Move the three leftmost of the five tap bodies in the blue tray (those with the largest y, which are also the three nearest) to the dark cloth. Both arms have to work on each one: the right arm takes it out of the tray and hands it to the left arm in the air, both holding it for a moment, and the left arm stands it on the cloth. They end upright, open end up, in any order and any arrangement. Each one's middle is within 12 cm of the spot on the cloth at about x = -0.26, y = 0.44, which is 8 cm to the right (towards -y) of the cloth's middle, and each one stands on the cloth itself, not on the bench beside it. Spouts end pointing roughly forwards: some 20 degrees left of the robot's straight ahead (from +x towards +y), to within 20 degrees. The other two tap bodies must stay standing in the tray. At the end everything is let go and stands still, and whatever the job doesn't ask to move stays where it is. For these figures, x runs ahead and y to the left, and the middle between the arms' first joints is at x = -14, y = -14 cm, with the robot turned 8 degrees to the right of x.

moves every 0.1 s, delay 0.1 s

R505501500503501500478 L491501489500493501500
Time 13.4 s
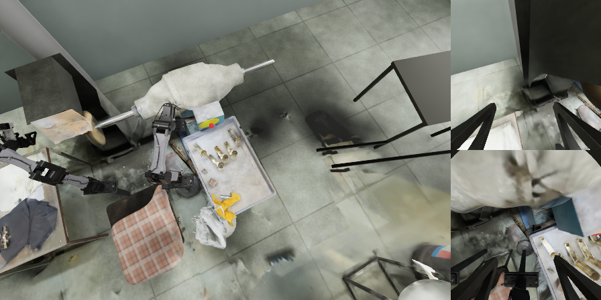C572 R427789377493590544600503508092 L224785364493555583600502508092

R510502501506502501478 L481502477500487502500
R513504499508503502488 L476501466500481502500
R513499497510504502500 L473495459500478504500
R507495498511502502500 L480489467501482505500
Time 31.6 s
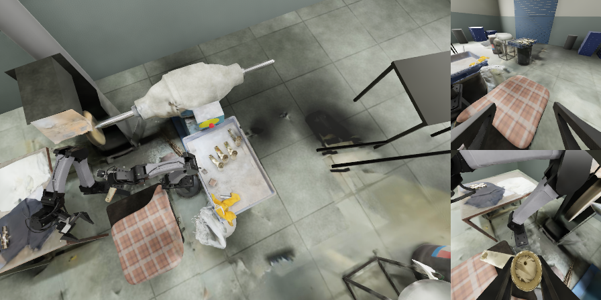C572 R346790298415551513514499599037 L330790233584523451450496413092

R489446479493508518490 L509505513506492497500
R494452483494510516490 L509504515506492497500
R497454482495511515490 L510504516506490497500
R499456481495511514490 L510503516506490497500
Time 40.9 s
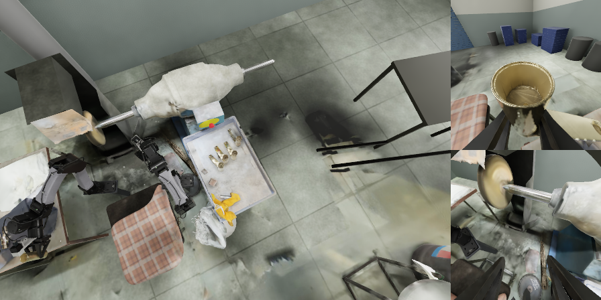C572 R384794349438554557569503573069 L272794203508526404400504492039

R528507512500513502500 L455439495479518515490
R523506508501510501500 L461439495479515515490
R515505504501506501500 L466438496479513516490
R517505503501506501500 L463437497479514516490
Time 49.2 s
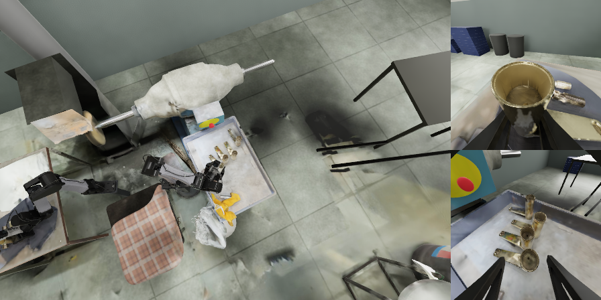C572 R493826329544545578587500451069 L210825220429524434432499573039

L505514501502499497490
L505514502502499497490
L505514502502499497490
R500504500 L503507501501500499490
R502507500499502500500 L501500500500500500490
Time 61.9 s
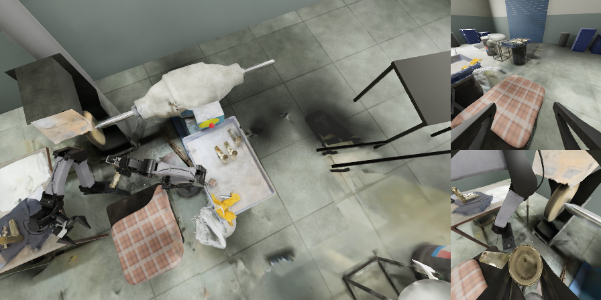C572 R353788314412545516519501598037 L326791228580524445443500418092

R479435487497506526490 L512490517501490497500
R480436485496507525490 L512490517501490497500
R477437475495506525490 L513491519501489496500
R480437483494506524490 L512491517501490496500
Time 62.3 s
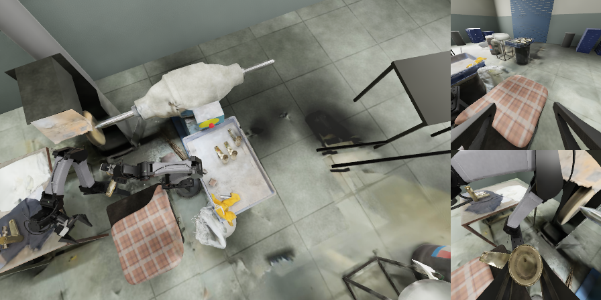C572 R348787304412545511513502599037 L328791230582524449447499415092

R483440485493509523490 L512491517501490496500
R486442483492511522490 L513491518501490496500
R486446474491511520490 L514490520501489496500
R488449482491510520490 L512490518501490496500
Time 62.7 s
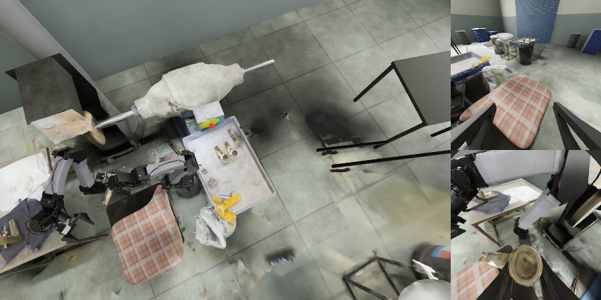C572 R345786294411545509511502599037 L330791232585524452451499413092

R492454485491513518490 L511490519502490496500
R496456484492514516490 L512489520502489496500
R497457480493513515490 L513490521502489496500
R499460476492513514490 L513491521502488496500
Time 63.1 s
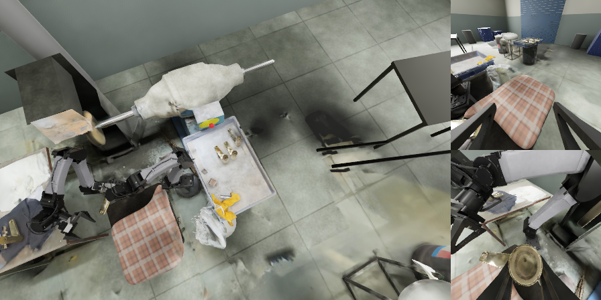C572 R345785280411545507509503600037 L332791235587524457456498410092

R501462478493515513490 L512492521502489496500
R502462481493515513490 L511491520502489496500
R502461480493515514490 L511491521503489496500
R504462481493515514490 L511491521503489495500
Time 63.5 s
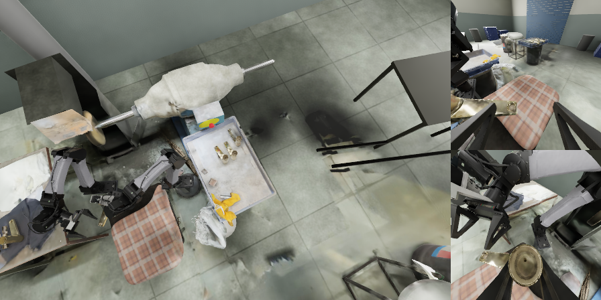C572 R347784267411546507510503599037 L334791238589525462462497408092

R503463484494515514490 L511492520504489495500
R501462481494514514490 L509493516504491495500
R499462481495514514490 L507492513504493495500
R498462486496513514490 L505491511504494495500
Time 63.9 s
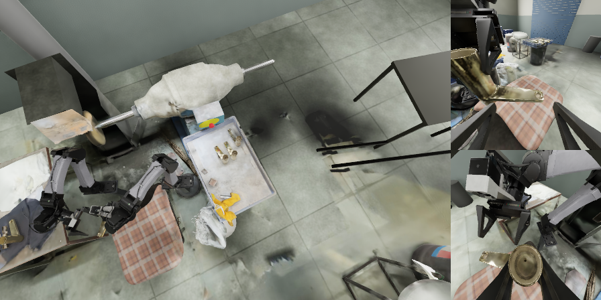C572 R349782254411545508512505599037 L336791241591525467466496406092

R489462490496513513490 L505491510504494494500
R480461495498513512490 L505491510504495494500
R471458495496512513490 L505492509504495494500
R467458494493510513490 L505492509505495495500
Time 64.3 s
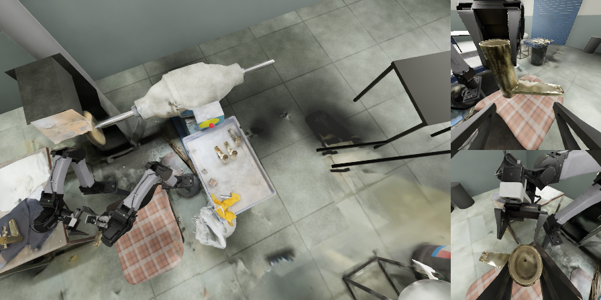C572 R346779244411545509513507599037 L336791241591525467467496406092

R465461500492508513490 L504492509504495495500
R463460501491506512490 L504492509504495495500
R462459503492505512490 L504492508504495495500
R462458505493504513490 L504491508505495494500
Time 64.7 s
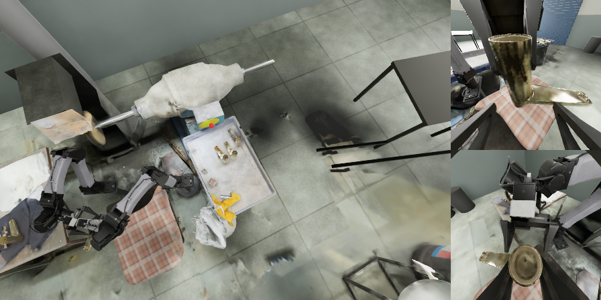C572 R338778242412547508514509599037 L336791241591525467467496406092

R469464508495506513490 L505491509505495494460
R475468512496509514490 L505491510505495494460
R479470513497511514490 L506491511505494493460
R481472514497512514490 L507490512505494493460
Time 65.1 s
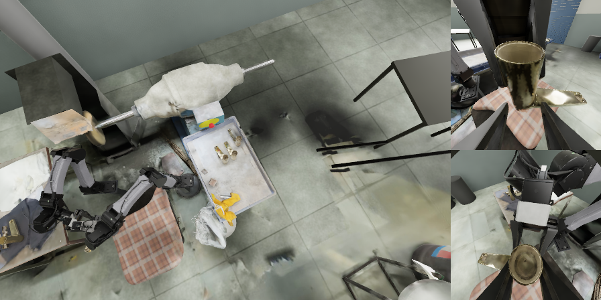C572 R335780241414551505509505599037 L335791240590526466466495406043

R484475515499512513490 L507491511505494493460
R486478516501511512490 L506491510505494493468
R486478516501511512490 L506491510505494493468
R487482515502510511490 L506492510505495494468
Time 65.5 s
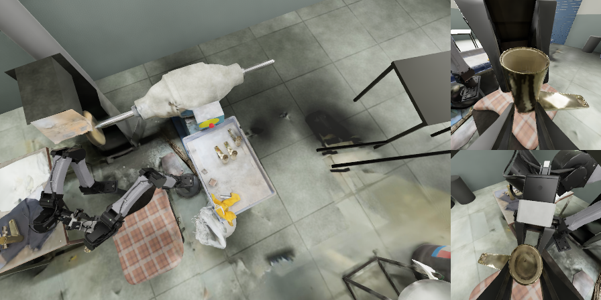C572 R335780241414551505509505599037 L335791240591526466466496406033

R487485515502510510490 L506492510505495494490
R488488514503509508490 L505493510505495494490
R488490513504508507490 L505493509505495495490
R489493512505507506490 L505494509505496495490
R490495512505506505490 L505494509505496495490
R490494512504507506490 L505493508504496495490
R490494512504507506490 L505493508504496495490
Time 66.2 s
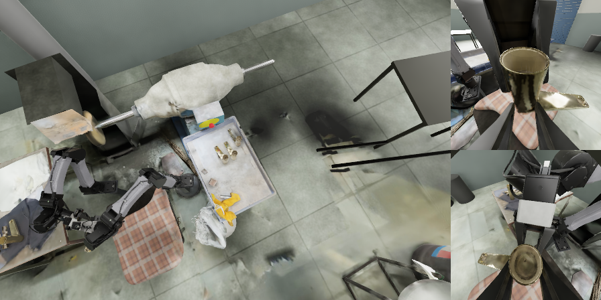C572 R335781241414551506509504599037 L335791241591526467466497406033

R490494512504507506490 L505493508504496495490
R490494512504506506490 L505493508504496495490
R490494512504507506490 L505493508504496495490
R490494512504507506490 L505493508504496495490
R490493511504507506490 L505493507504496495490
R489493511503507506490 L504493507503496496490
R489493510502507506490 L504492505502497496490
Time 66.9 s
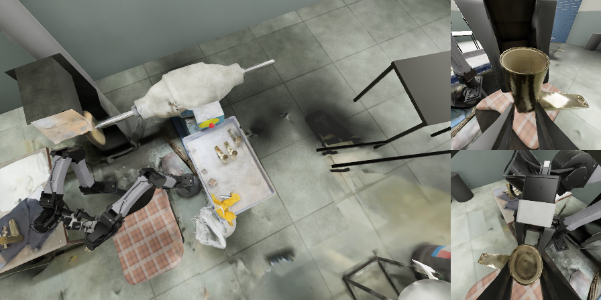C572 R335781241415552507509502600037 L336792241591526468467499406033

R489492510501507507490 L503492505501497496490
R489491509501507507490 L503491504500497496490
R489491510501507507490 L503491504500497496490
R489491510501507507490 L503491504500497496490
R489491509501507507490 L503491504501497496490
R489491509501507507490 L503491504500497496490
R489491510501507507490 L503491504500497496490
R489491509500507507490 L503491504500497496490
R494478505495505509490 L501498501500499499490
R499464501490502510490 L498504498500502501490
R501459500488501511490 L497506497500503502490
R501459500488501511490 L497506497500502502526
R499460502488502511490 L498506497500502502526
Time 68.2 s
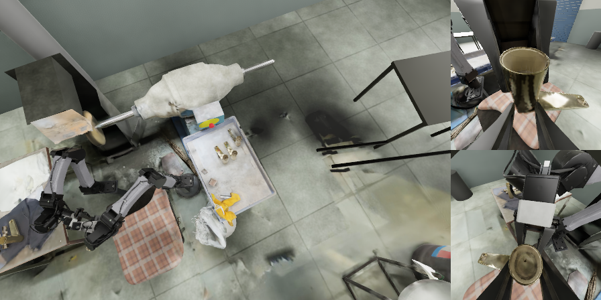C572 R335781242415552507508501600037 L336792242591526468467500406034

R499460502488502511490 L498506497500502502523
R498458504489503512490 L496508495499503503500
R498458505489504512490 L495508494499504504500
R498457506489504513490 L495509494498504505500
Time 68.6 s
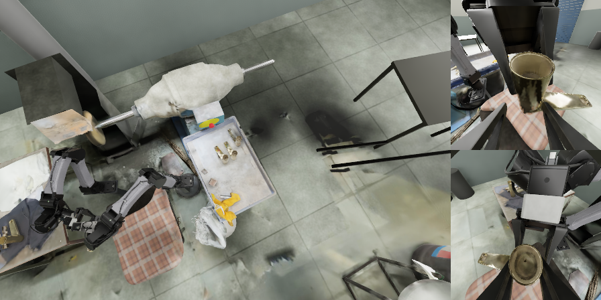C572 R335782241416553505507502600037 L337791243592524470469503405058

R498457506489504513490 L497508493497504504500
R498457506489504513490 L500506493496504503500
R498457506489504513490 L502506490496506503500
R498457506490504513490 L503508486497508504500
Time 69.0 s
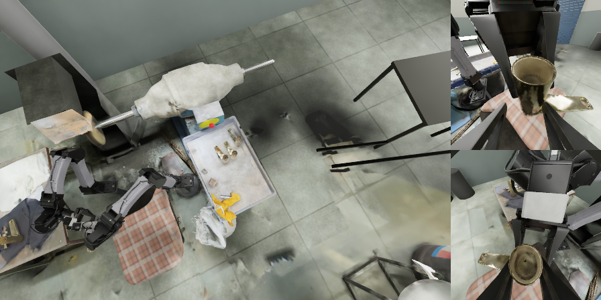C572 R335782240416553504507502600037 L338790243593523471470501405058

R498457506490504513490 L504510485498508504500
R498457506489504513490 L505510484498508504500
R498457506489504513490 L501512485498508504500
R498457506489505513490 L497513487498508504500
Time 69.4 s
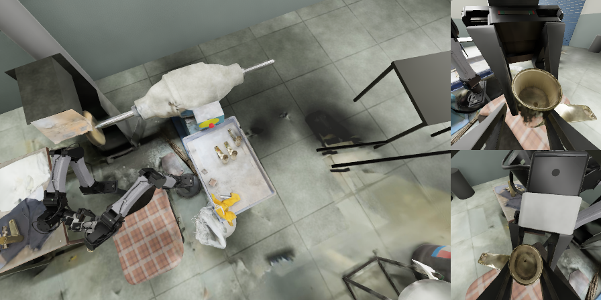C572 R335782241416553505507502600037 L341789241593522471469502405058

R498457506489504513490 L494514488498508504460
R498457506489504513490 L493514488498508505460
R497457503488504513490 L494514493499506504461
R497457503488504513490 L495513494499506504462
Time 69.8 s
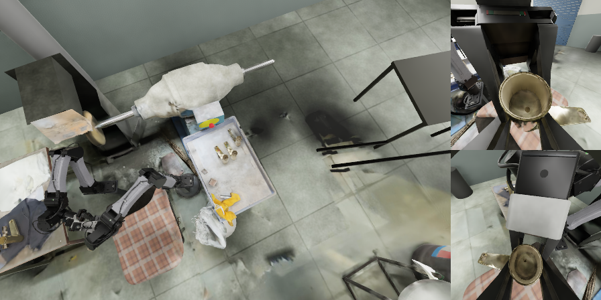C572 R336782241416553506507500600037 L341789240592522468467501406039

R497457503488504513490 L495514494499506504462
R497457503488504513490 L495513493499506504462
R497457503488504513490 L495513493499506504490
R497457503488504513490 L495513494499506504490
R497466502490503511490 L495512495499504503490
R496474502493503509490 L496512497500503503490
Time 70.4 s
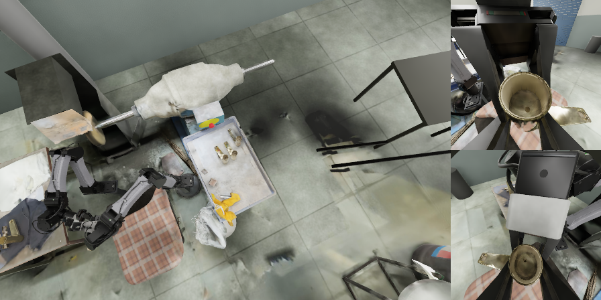C572 R336781241415553506508502600037 L341788240592522468467499406039

R496481502496502507490 L497512498501503503490
R496482502496502507490 L496512498501503503490
R496486502497502506490 L497512498502502502490
R496489502498502505490 L497511499502502502490
R496492502499502504490 L497511499502501502490
R496495502500502503490 L498510500
R496498502501502502490 L498509500
R496501502 L498509501502500501490
R496501502502502501490 L498509501
R496501502 L498509501
R496501502 L498509501
R496501502 L498509501
R496501502 L498508501
R496501502 L498508500
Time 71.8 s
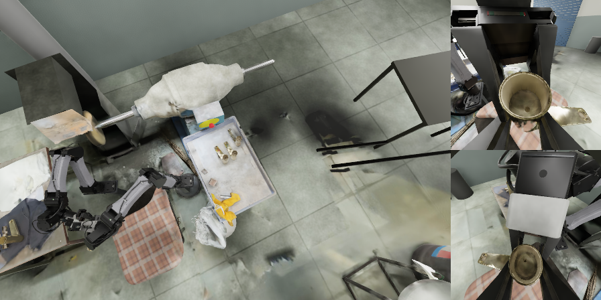C572 R336782242416553506508501600037 L341788240592521468467500406039

R496501501 L498507500
R496501501 L498507499
R496501501 L498507499
R496501501 L499507499
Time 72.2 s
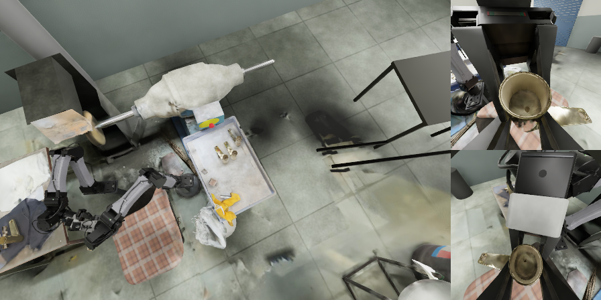C572 R336782242416553506508501600037 L341788240592521468468501405039

R496501501 L499507499
R497501501 L498507499
R497501501 L498507499
R496501501 L499507499
R496501501 L499507499
R498510501503501499533 L499503499498500501490
R500518500506500495533 L499498500496499501490
R500519500506500495529 L499498499496499501490
R504528501509498491500 L499493496491500501490
R505536501511497489500 L499489494488501501490
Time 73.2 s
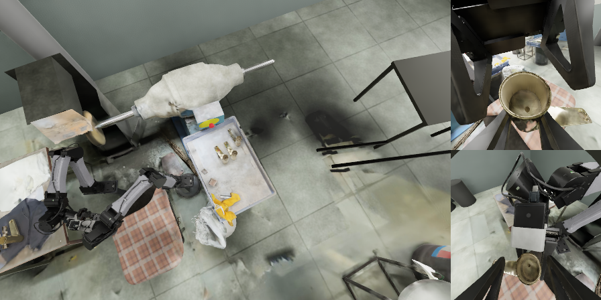C572 R334777242413548506510506599069 L341791242593524472469509405039

R506537501511497489500 L499487493487501501490
R506537501511497489500 L499487493487501501490
R506537501511497489500 L499487493487501501490
R506538501511497488500 L499487493487501501490
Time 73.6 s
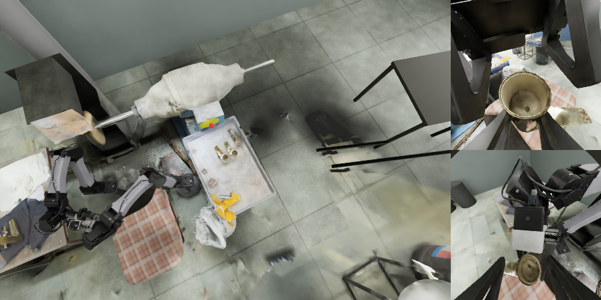C572 R334776242412548506510506599069 L341791242593524472469509405039

R506538501511496488500 L499487493487501501490
R507538501511496488500 L499487493487501501490
R507539501511496488500 L499487493487501500490
R507539501512496488500 L499487493488501500490
R507539501512496488500 L499488494489501500490
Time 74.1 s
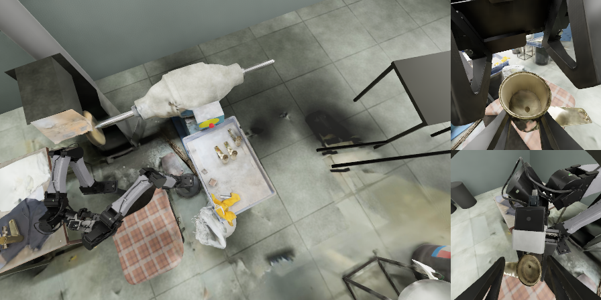C572 R334776241412547506510507599069 L341791242593524471469506405039

R507539502512496488500 L499489495490501500490
R507539502512496488500 L499490495491501500490
R507539502512496488500 L499490496491501500490
R507539502512496488500 L499490496491501500490
R507539502512496487500 L499490496491501500490
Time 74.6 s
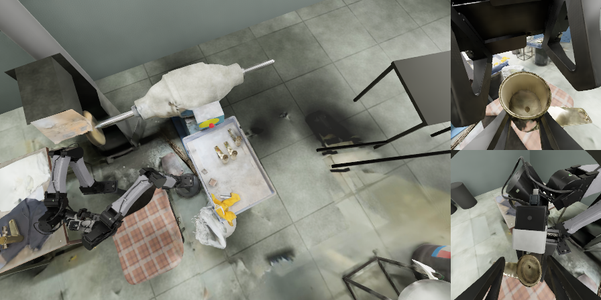C572 R334776241412548506510506599069 L341790241593523471469506405039

R507538502512496488500 L499490496491501500490
R507537502511496488500 L499490496491501500490
R507537501511496488500 L499490496491501500490
R507537501511496488500 L499491496492501500490
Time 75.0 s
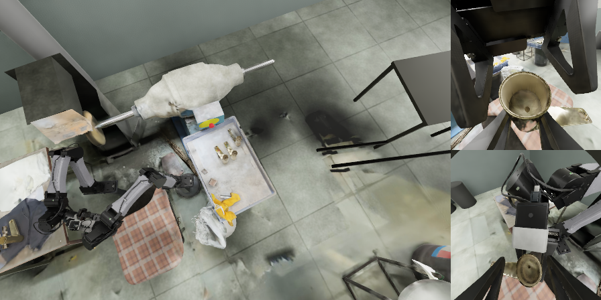C572 R334777241412548506510506599069 L341789241593523470469503405039

R508537501511496488500 L499494496494501500490
R507537501511496488500 L499497497497501500490
R507537501511496488500 L499500498
R507537501511496488500 L500501499
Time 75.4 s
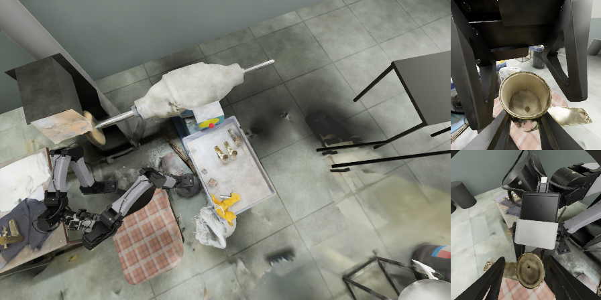C572 R334777241412548506510506599069 L341788241593521469469498405039

R507537501511496488500
R507537501511496488500
R507533501511496489500 L499502499
R506526501509497491500 L499502499
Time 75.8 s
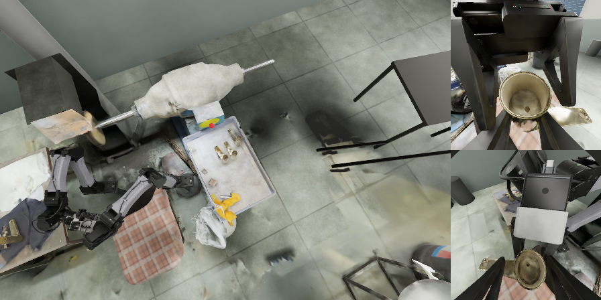C572 R334780242414551507509503600069 L341788241593521469469498405039

R505522501508498492500
R504521501507498493500
R504521501507498493500
R503520501507498493500
R504520501507498493500
R504520501507498493500
R504520501507498493500
R504520501507498493500
R504520501507499493500
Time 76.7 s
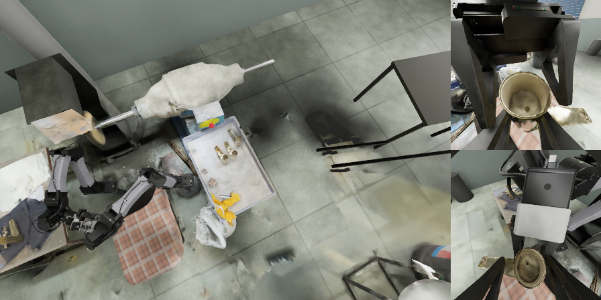C572 R335781242414551506509502600069 L341788241593521469469498405039

R503519500506499494500
R503518501505499494500
R502516501505499495500 L501497500
R503516501505499495500 L501497500
